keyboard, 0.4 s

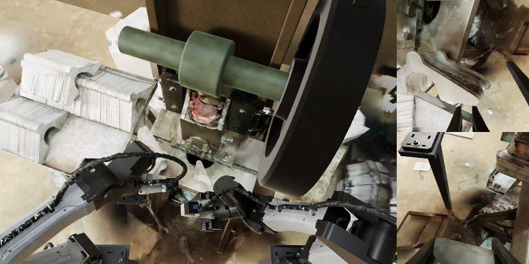R -14 862 158, -80 60 -3, -7 -6 100, 62. L -145 762 223, 14 95 28, -2 29 -96, 13. Camera 895, 1 90 45, 100 -1 0

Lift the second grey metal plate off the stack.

R> x11 L> x1
